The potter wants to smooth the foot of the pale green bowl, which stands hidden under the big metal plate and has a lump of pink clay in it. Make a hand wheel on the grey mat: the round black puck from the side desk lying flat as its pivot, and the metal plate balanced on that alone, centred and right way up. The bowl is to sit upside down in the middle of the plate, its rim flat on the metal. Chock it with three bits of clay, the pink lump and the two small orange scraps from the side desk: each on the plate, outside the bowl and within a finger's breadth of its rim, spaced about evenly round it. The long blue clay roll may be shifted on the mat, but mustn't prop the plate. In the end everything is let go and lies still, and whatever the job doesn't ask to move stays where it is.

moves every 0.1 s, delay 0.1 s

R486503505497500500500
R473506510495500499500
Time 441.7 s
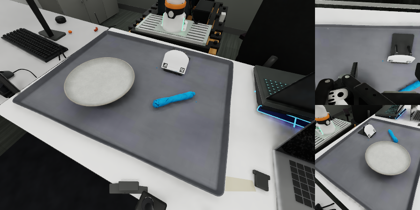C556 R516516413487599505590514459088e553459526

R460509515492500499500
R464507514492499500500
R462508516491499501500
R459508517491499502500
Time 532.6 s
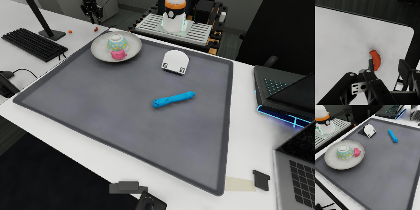C556 R403599473497600499596503473044e491454469

R490506500496498498500
R492505499496498498500e490505506
R495503497496498498500e492504506
R496502496496498498500
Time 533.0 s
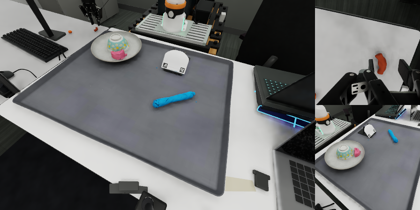C556 R401600475497600499596502473044e489456469

R497500496496498498500
R497500495497498498500
R498500495497498498500
R498500496497498498500
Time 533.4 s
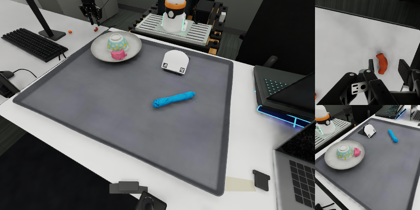C556 R401600475498600498596502474044e488456470

R499500497
hold
hold
hold
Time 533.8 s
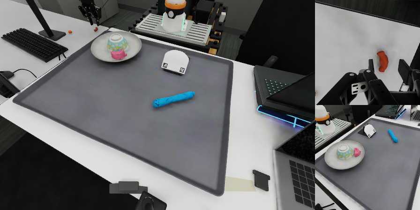C556 R400600474499600495597500475044e488456471

hold
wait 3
R499501498499495501500
R498502495499489501500
R498508495499488501500
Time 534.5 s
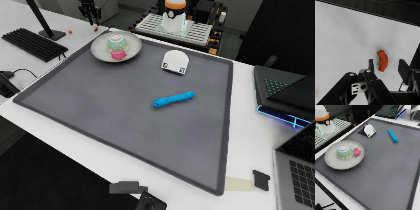C556 R400601473499600495597500478044e487456471

R498514496499490501500
R497519499499494501500
R496522501500497501500
R495517503
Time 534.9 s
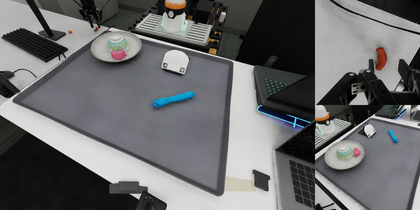C556 R401604471501600492599498487044e486458470

R494511503
R494505502501500502489
R494501501501500503489
R494500501501500503483
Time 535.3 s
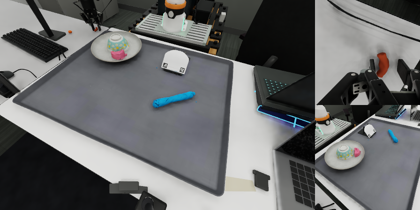C556 R401607472501600493599498488037e483459470

R496501502501500502492
R498502502501500502485
R499502502500500501493
R500502501500500501478
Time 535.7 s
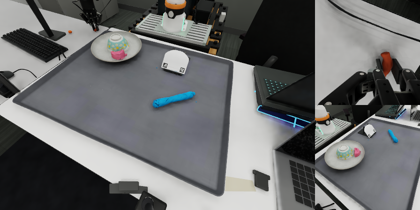C556 R400607472499600493599500488019e483460470

R502502501500500500484
R502502501500500500487
R503502501500500499491
R503501501500500499491
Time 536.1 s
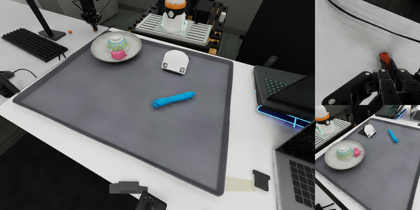C556 R399607472499600493599500487010e483459470

R503502501500500499491
R503501501
R503501501
R503501501
R503501501
R503489501
R503476501
R503464501
R502452500
R501455498
R502464495
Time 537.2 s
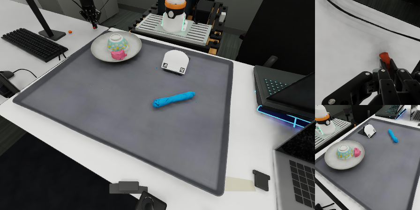C556 R399602473500600493599499489010e485458471

R504476495
R505484496
R504488496
R503488497
